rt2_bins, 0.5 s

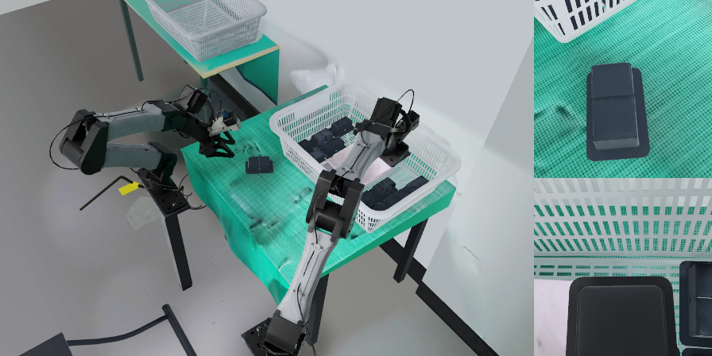R 568 -34 147, 65 14 -74, 11 -99 -9, 34. L 219 273 96, 66 -39 -64, -55 -83 -5, 49. Camera -263 -656 1124, 37 56 -74, 84 -55 0

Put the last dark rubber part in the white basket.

0 135 127 116 128 127 130 172 131 128 121 125 136 137 120
